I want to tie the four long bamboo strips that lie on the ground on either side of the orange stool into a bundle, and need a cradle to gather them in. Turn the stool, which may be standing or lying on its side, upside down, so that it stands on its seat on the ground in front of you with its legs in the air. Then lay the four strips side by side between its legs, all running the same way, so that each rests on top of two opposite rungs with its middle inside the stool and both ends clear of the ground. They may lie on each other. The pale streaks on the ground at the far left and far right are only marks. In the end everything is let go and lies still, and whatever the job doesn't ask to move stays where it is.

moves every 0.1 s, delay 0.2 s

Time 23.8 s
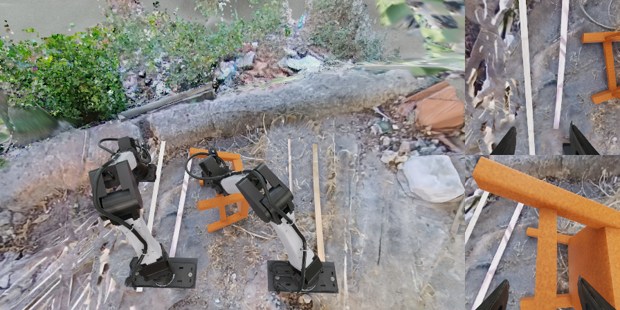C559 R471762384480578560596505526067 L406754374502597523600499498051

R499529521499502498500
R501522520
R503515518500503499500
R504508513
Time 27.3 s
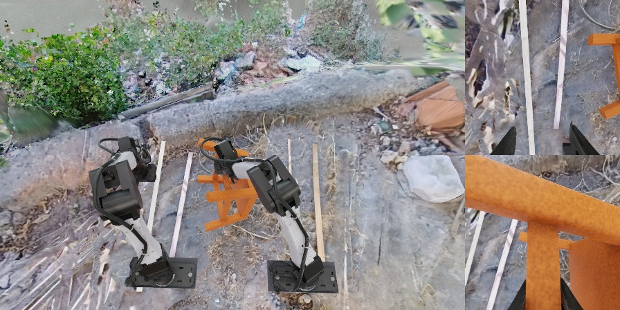C559 R482759395472581552596523517027 L406754374502597523600499498051

R525447519503501531490
R525452518503501531490
R522455516503500532490
R518460514502499533490
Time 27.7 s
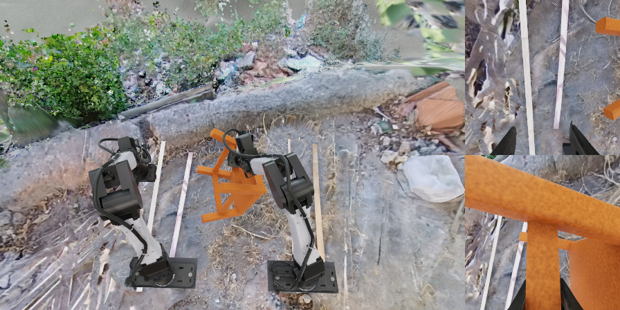C559 R494756401456572553588546511027 L406754374502597523600499498051

R516465513502498534490
R516477510500497533490
R517493505496496533490
R517507500493496533490 L502508501499500500500
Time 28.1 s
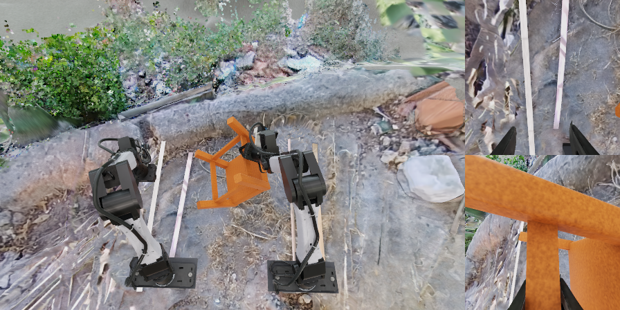C559 R504749408440554559572569510027 L406754374502597523600499498051

R515510499492495533490 L505517502498500500500
R511507499493495531490 L509529504496500500500
R507503500494494529490 L513536506496501501500
R504496504496494527490 L515538507496501501500
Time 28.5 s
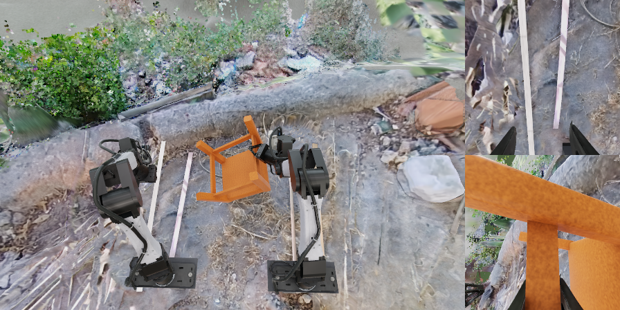C559 R514760410429539559551586504027 L406759374503598521600498498051

R504494508497494526490 L516538507496501501500
R505495509498495525490 L515538508496500501500
R506500508497495524490 L515539509496500501500
R504497505495495519490 L512529507
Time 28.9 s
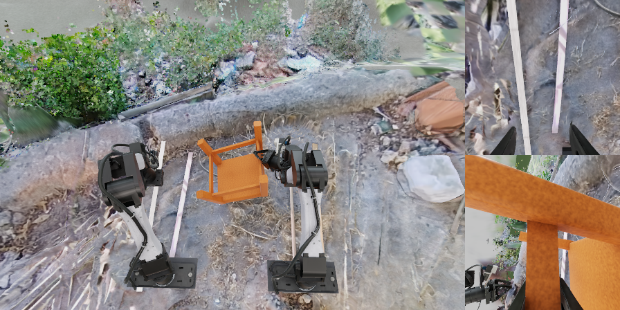C559 R517768412423524559532595504027 L410773375503599515600498496051

R502501504494494516490 L512529506498499501500
R501501505497494515490 L512531508498499502500
R502505508499495514490 L515538509497500501500
R503503506497496512490 L513531504496500501500
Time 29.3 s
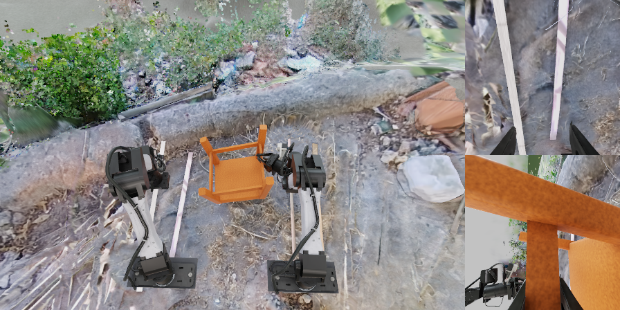C559 R519776412420514558518598501027 L413784377502599511600498496051

R502505505496497510490 L513531504497500501500
R500505506499496508490 L512532508498500501500
R500508508500497506490 L515538508497500501500
R501503507500497505490 L514531503496500501500
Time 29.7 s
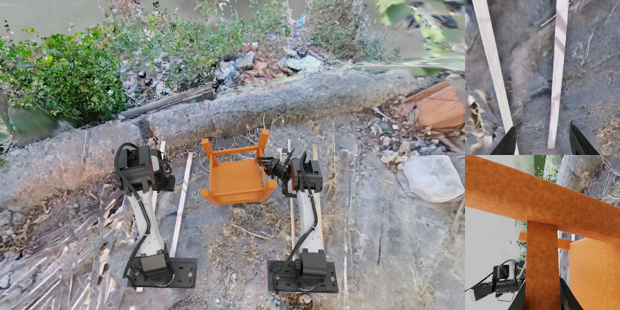C559 R520785412419510557511599499027 L416795379502600507600498495051

R501503506500497505490 L514531503497500501500
R501501508501497505490 L513531506497500502500
R501501509502498504490 L513533505497500501500
R501500507501498504490 L513530502496500501500
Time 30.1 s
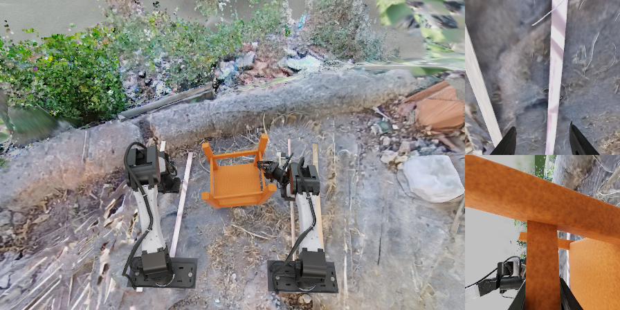C559 R520793412418510557510599498027 L419806381502600503600498495051

R501493507501498504490 L510519498497500501500
R501489509502498504490 L509514500
R500491508502498503490 L508513500498500501500
R500493508502498502490 L509515499497500501500
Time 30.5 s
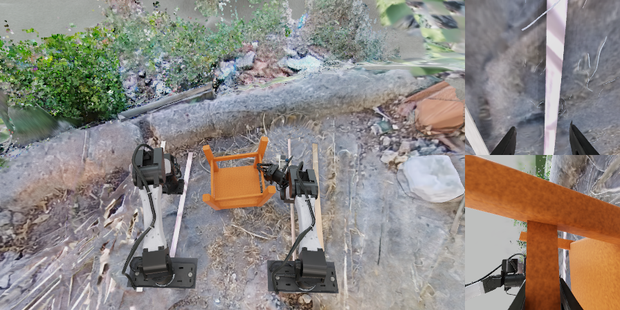C559 R520797412418509557508600497027 L422814382502600500600498495051

R501495507503499501490 L509515498497500501500
R501496506 L508513497
R501498506 L508511497
R501499505 L507510497
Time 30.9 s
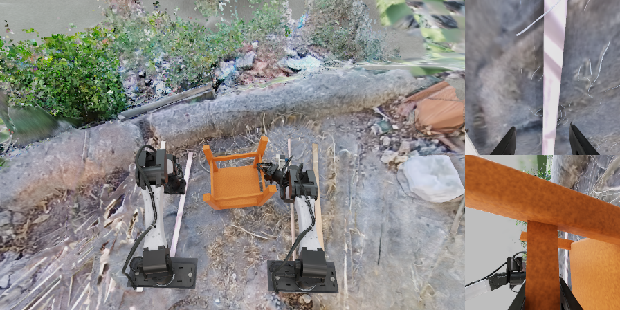C559 R520798412417507555506600496027 L423818383501600499600499495051

R500501505503500499490 L507510497498500501500
R500503505503500499490 L507509497
R501503504503500498490 L507506496
R501502503504501498490 L506504496
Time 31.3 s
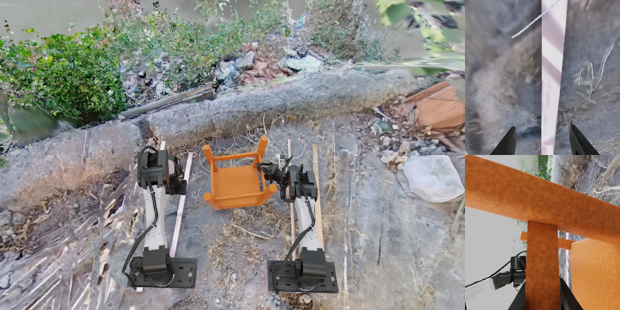C559 R520798413416506555504600496027 L423821384501600499600499495051

R501502502504501498490 L505503496
R501502502504501498490 L505503496
R501502502503501498490 L505503495
R501502502503501498490 L505503495
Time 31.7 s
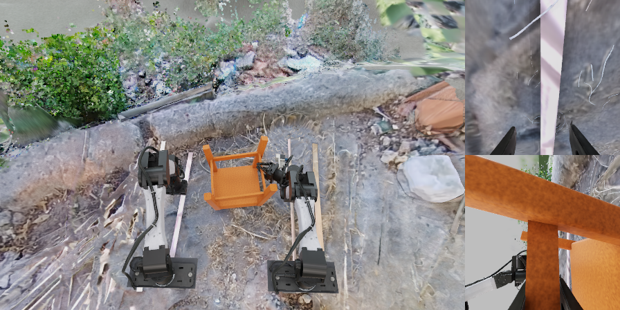C559 R520798413416506554504600496027 L424821384501600499600499495051

R501502502504501498490 L503502496
R501502502503501498490 L501501497
R501502502503501497490 L500501497
R501502502503501497490 L500501497
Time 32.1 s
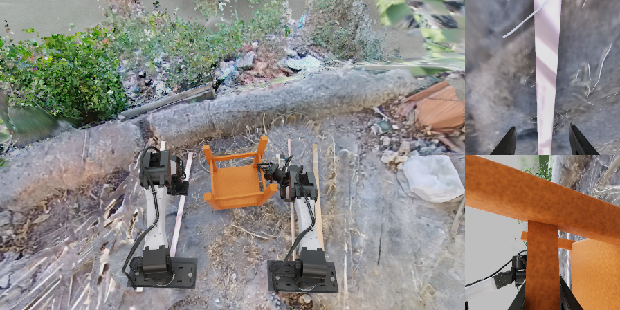C559 R520798413416505554504600496027 L425821384501600498600499495051

R501502502503501497490 L500501497
R501502502503501497490 L500501497
R501502502503501497490 L500501497
R501502502503501497490 L500501497
R502502502503501497490 L500501497
R502502502503501497490 L500501497
R501502502503501497490 L500501498
R501502502503501497490
R501502502503501497490
R501502502503501497490
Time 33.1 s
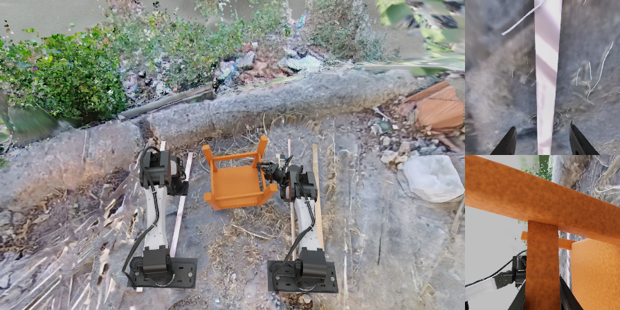C559 R520798413416505554504600496027 L425822383500600497600499495051

R501502502503501497490
R501502502503501497540 L501508499
R501502502503501497540 L502517497
R501501502502501498530 L503528497499501500500
R501500502 L503533503
R506499498497502501500 L502525512504501500500
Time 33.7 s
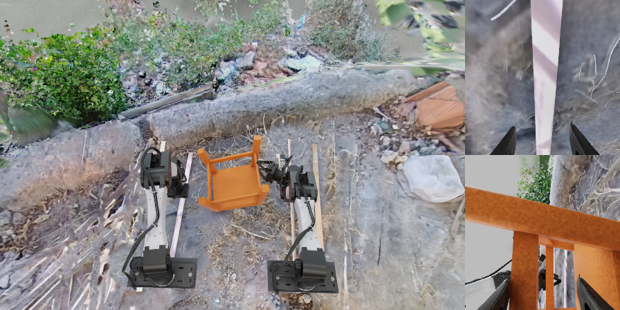C559 R520799413416506554507600500066 L425827378501600493600499495051

R512499494493503502500 L501516516505501500500
R523499485489506503500 L500504519505500500500
R534492482487508503500 L500498521506500500500
R532488484488508503500 L500498516505500500500
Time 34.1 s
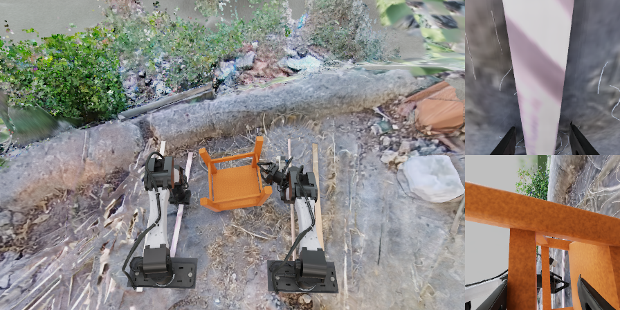C559 R523801410418509557507600494067 L426835377501600492600499494051

R534488484488507502500 L501498515504500500500
R534485485489506500500 L501498514504500500500
R528478493494504499500 L501497514504500500500
R525477499498500492475 L501497512503500500500
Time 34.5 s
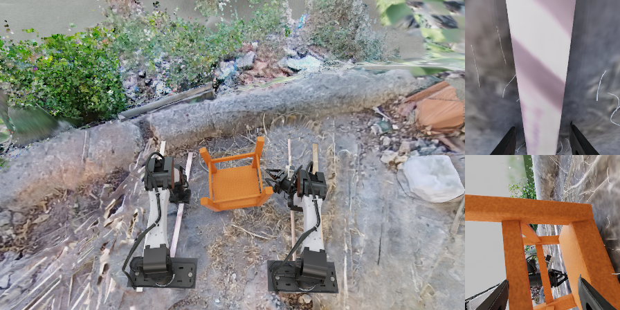C559 R534805401424520561504596474067 L426836378501600493600499494051

R520483499498495487475 L501497509
R517484500501490481489 L500498506
R517483503506487477500
R517483506510485475500 L500499501501500500460
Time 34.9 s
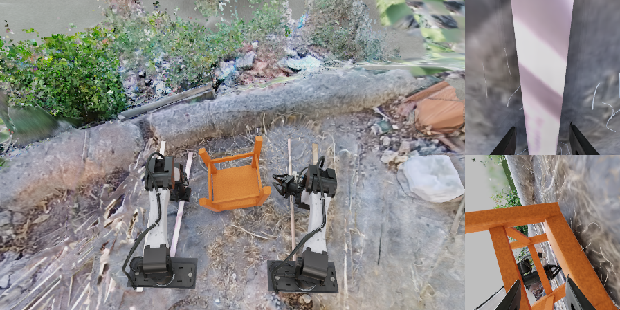C559 R540807396425536555511589456043 L426835381501600495600499494051

R519485510511484474500 L500499501501500500460
R521486513511484473500 L500500500500500500471
R523486515510485473500 L500500498500500500480
R524487516509485473500 L500493499500500500480
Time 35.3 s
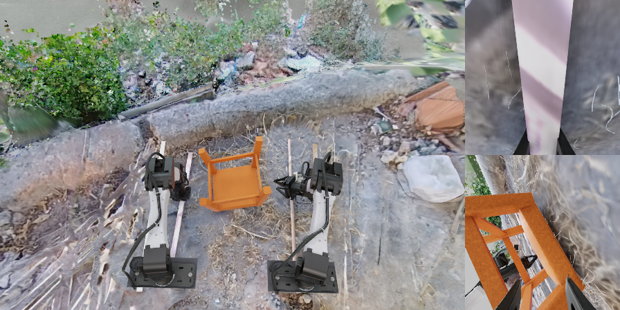C559 R543810391426555539537581454043 L426835381500600496600499494021

R524489515507485474500 L500486499500500500480
R522490515506486475500 L500472499
R521490514504488477500 L499457502500499499490
R518487515504491481500 L498453510
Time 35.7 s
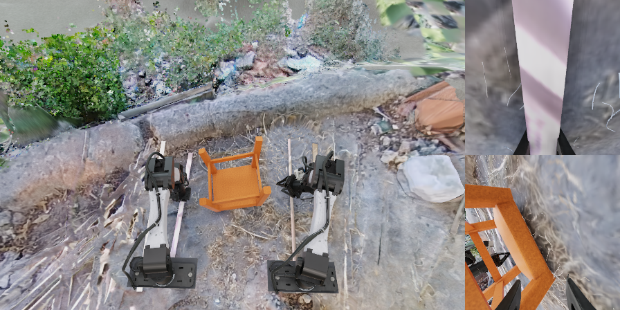C559 R549812390436572527562569462043 L426834378501600494600499494021

R515486516504491483500 L497447518504498498490
R512485516503491484500 L496445516504497498490
R511485516502492484500 L496444510503496497490
R509484517503494488500 L496456509503496497490
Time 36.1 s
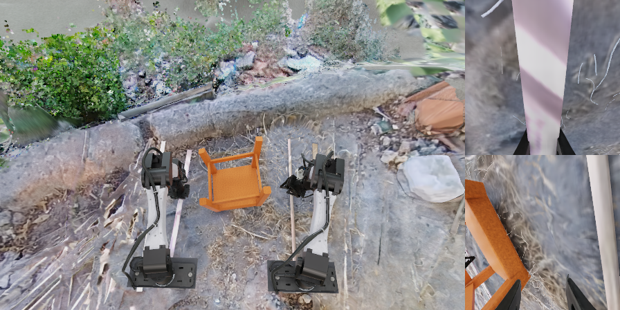C559 R553815388447583518576556467043 L426822380501600495600499495021

R509484516503495488500 L493456509503495497490
R510485515502494487500 L492453507502494496490
R510486513501493486500 L491447507502493496490
R509485515502495488500 L492454511503494497490
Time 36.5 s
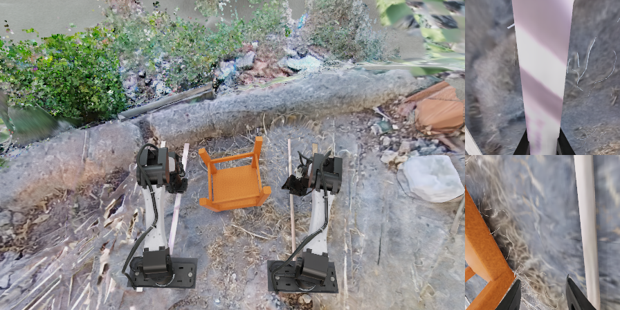C559 R556816387457590511585544472043 L426811381503600495600497498021

R509487514502495488500 L491453513504493496490
R509488512501495488500 L491454509503493495490
R509488512501495488500 L489453510503492495490
R508489511501495489500 L489454512504493496490
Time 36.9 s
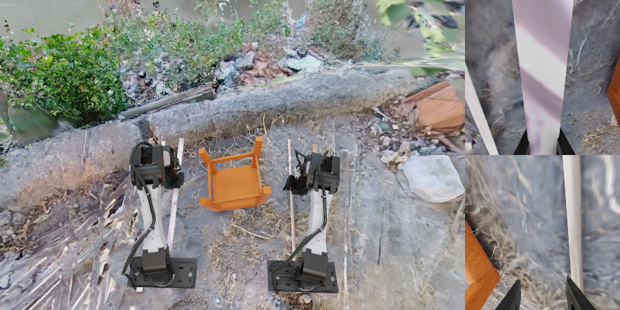C559 R559817387468594506592533478043 L424799383506600495600494503021

R508491509500495488500 L491459513505494496490
R508492509499495488500 L492464514505495497490
R507493508499496489500 L493466514505495497490
R506495507500497490500 L493468515505496498490
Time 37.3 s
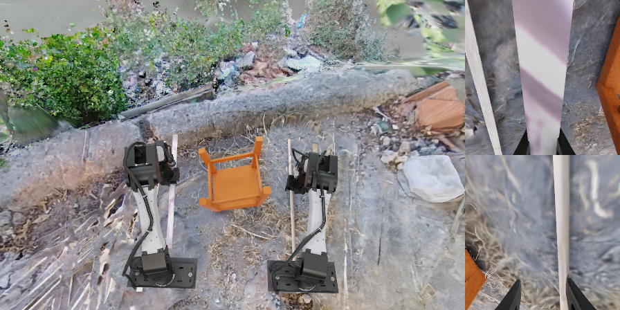C559 R561817387478597502596522484043 L422791383510599495599491509021

R504498503499497492500 L492469517506496498490
R502497502499499494500 L493472517506497499490
R502499502499498493500 L493475515506498499490
R503501500498497491500 L494477514506498499490
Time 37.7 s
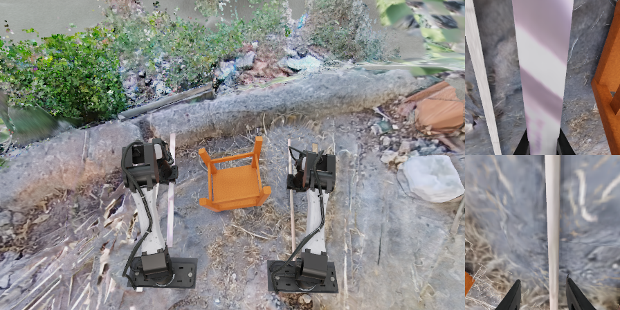C559 R563817388487599500598513488043 L421788383511599495599489512021

R504503499497496490500 L494478513506498499490
R503503499497497492500 L494478513506498499490
R502503498497498494500 L494478512505498499490
R501502499499500496500 L495482510504499499490
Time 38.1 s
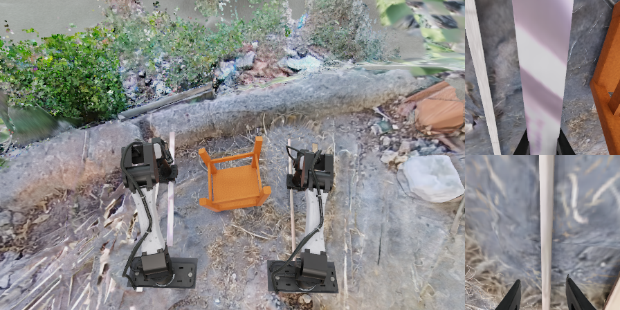C559 R565817388495600498600505493043 L421787384512599496599489512021

L497490507
R497500500 L500497503
R496500499
R496500499
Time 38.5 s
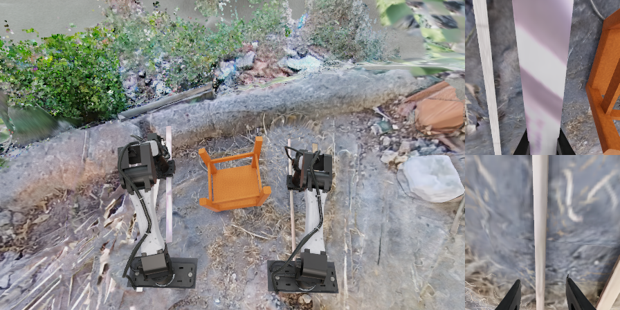C559 R566818388498600496600501494043 L420782387512599500598488513021

R496500499
R498500499
hold
hold
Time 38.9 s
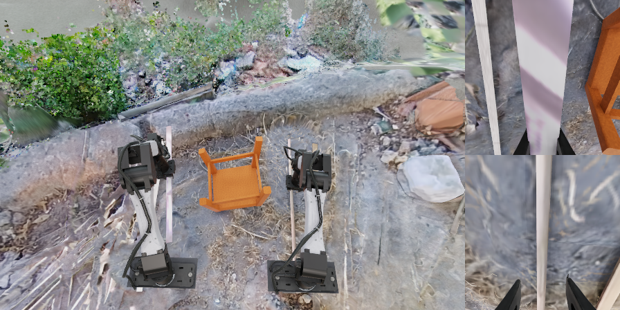C559 R565818388499600496600501495043 L420782387513599500598488513021

hold
hold
hold
hold
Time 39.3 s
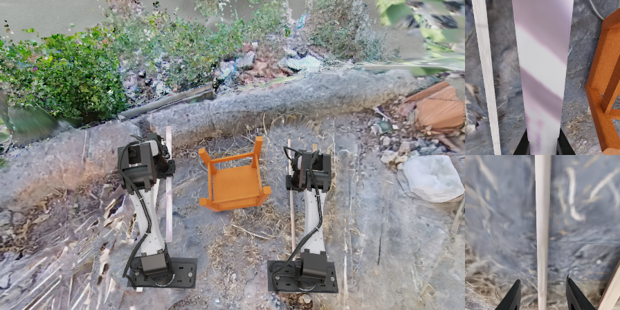C559 R565818387499600496600501493043 L420782387513599500598488513021

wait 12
L508502501
L517503503501501499490
L529505505501501497490
L542507506501502495490
L547508508501501494490
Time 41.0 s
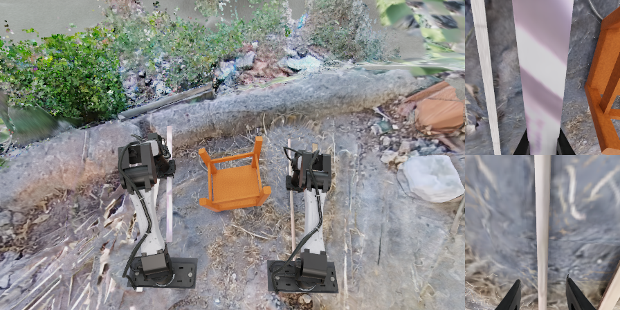C559 R565818387499600496600501493043 L422782388513599500598487512021

L548508507500500494490
L547509506500499495490
L548510505499498495490
L536511502499498496490
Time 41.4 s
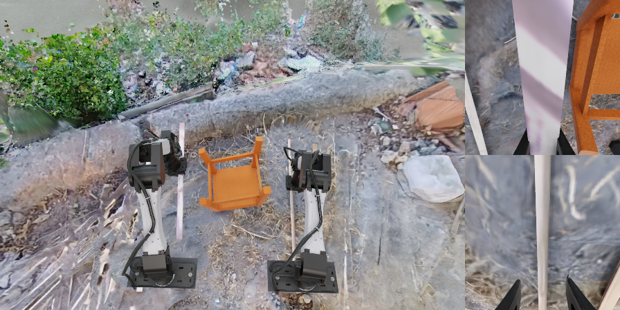C559 R565818387499600496600501493043 L436781391517598502598483507021

L536508501498497497490
L539505500498497498490
L543503500498497499490
L537504497498497499490
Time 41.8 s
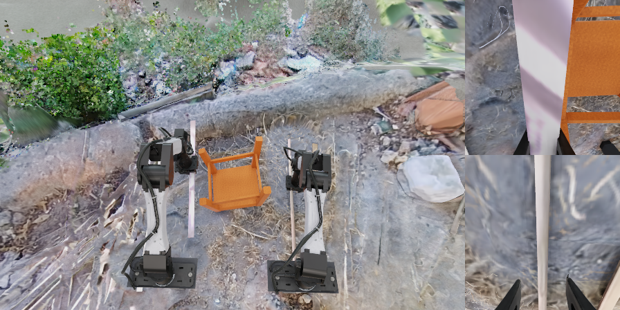C559 R565818387499600496600501493043 L448781394520598503598480506021

L536505497497497499490
L537505497497496499490
L541504499497496500490
L532507496497497500490
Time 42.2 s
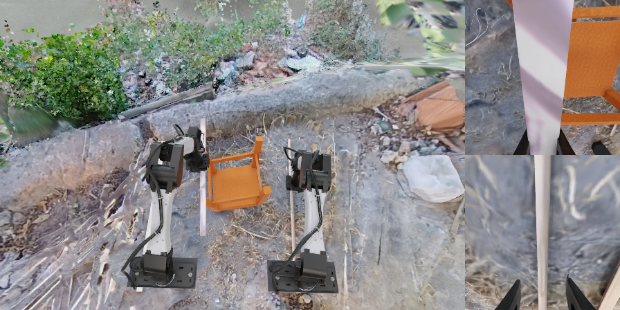C559 R565818387499600496600501493043 L460779395520598504598479506021

R500506501 L532517495497497500490
R500512502 L532526495496497501490
R499517502 L533531495496497501490
R499527502 L533537495496497501490
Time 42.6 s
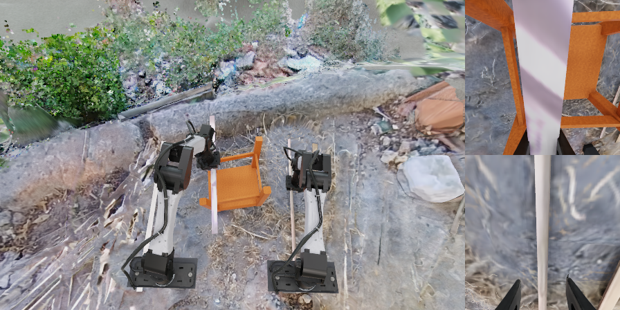C559 R565818387499600496600501493043 L472779397521598505597479506021

R498537498 L531541495497497501490
R498539494497499500500 L523539497498497501490
R497535493497499500500 L516539497498497502490
R498529495 L513538498498497501490
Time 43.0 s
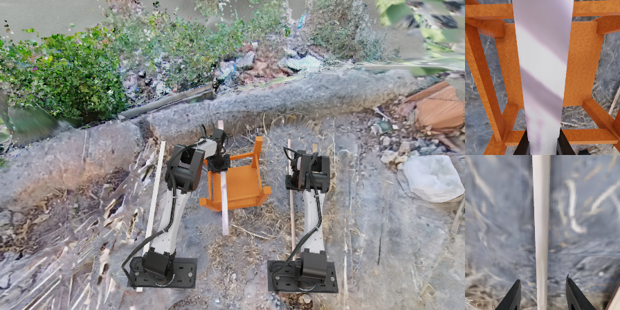C559 R565824389499600497600501493043 L482789396521598502597479506021

R498520496 L510533499499497501490
R498516495 L506528496
R498513495 L504519495
R498513494 L503514497
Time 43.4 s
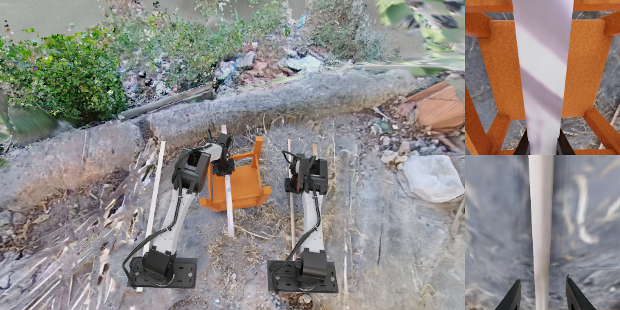C559 R565828389499600497600501493043 L485797397521598502597479508021

R497513493 L503511497
R497513492 L503512496
R498511492 L502512495
R499507496 L502512495
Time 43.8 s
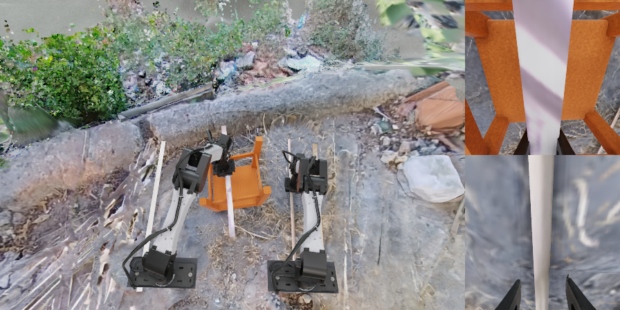C559 R565830389499600497600501493043 L485797397522598502597478508021

L501511494
R501499503 L500507497
R500499501500500500460 L499503499500500501514
R500500499500500500460 L498501501500500501513
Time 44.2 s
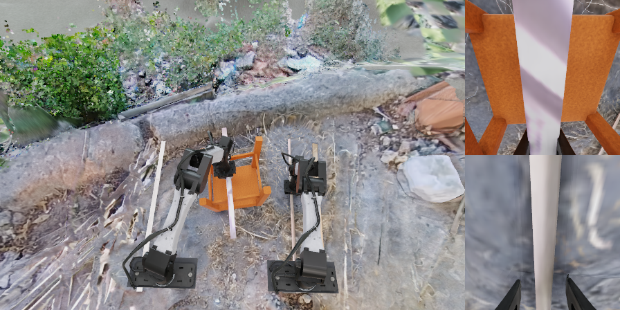C559 R564832389499600497600501494043 L486800396521598501597479509021

R500499499500500500484 L499500501500500501511
R500500499500500500488
R500500498499500500488 L499501498
R500500498499500500488 L499502498
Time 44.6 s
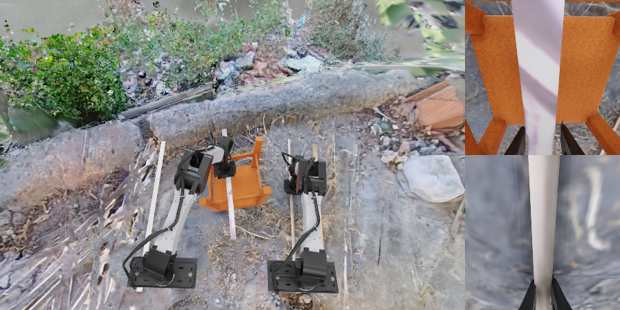C559 R564832389499600497600501494013 L486800397520598502597479509033

L499494498
L499487498
R500493499 L496473498
R500486500 L493460499
R499472500 L482460499502501500520
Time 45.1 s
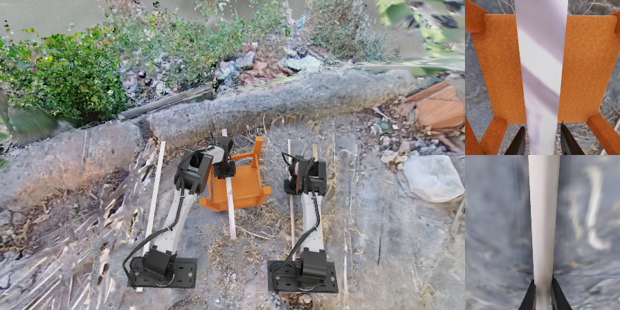C559 R564832389499600497600501494013 L486800395520598500598480509033

R497457501500499499490 L472463502504501500520
R498455507 L469472501503501501509
R497449516505498497490 L461485500503501501500
R497445518505498495490 L459492498503502501500
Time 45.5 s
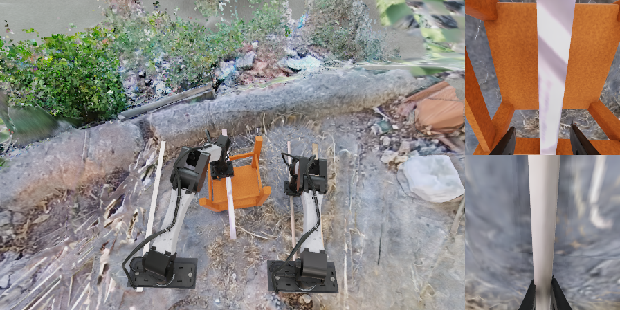C559 R563826385499600492600501494013 L480794392518598498598482510052

R496442516505498495490 L457494495502503502500
R498452516505498495490 L466490499503503501500
R497453515505498495490 L467488501504504501500
R495452511503498494490 L465488501505504501500
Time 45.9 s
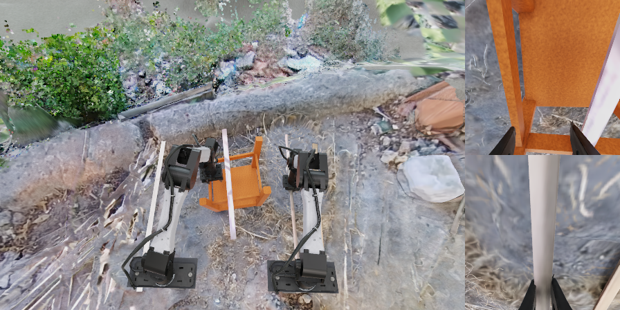C559 R561813388502600495600498498013 L467798388516599496598485511052

R493447511503498494490 L459490499504504502500
R494453515505499494490 L465490500503503502500
R493452518506499494490 L465491500503503502500
R490452515505498493490 L464492499504504502500
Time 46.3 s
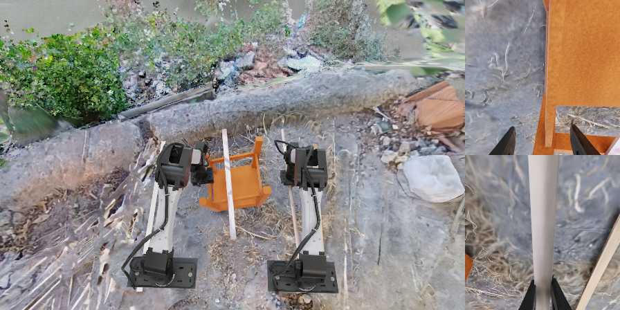C559 R558802390507600496600494503013 L456800386514599496599487510052

R486449515505498492490 L458495496503504502500
R489455516506499493490 L465492498503503501500
R492458518507500494490 L464493499504503502500
R495460518506500494490 L463495497503504502500
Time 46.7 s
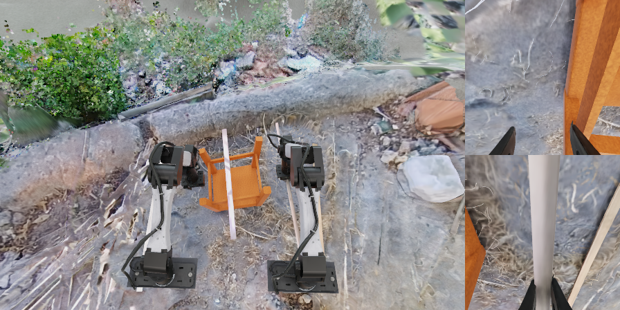C559 R552792391513599496599488509013 L445803384512599496599488509052

R495458519507500494490 L458497493502504502500
R495460523509500495490 L465495496502503502500
R497463523509501497490 L465498493502504502500
R501469520508502498490 L464501492501504502500
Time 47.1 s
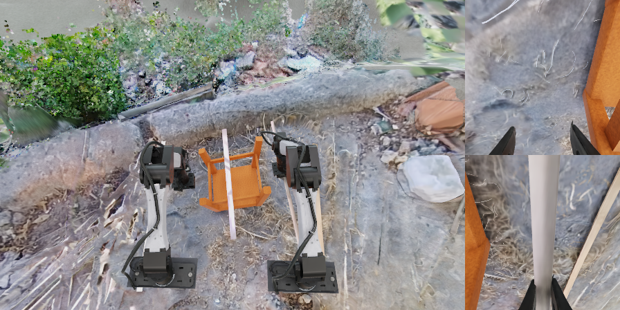C559 R550787391517598495598483512013 L434804382510599497599490508052

R502473517507503498490 L458504488500504503500
R502475516507503498490 L465504488500503502500
R502475517508502498490 L465508485499504502500
R501476516508502499490 L465511482498504502500
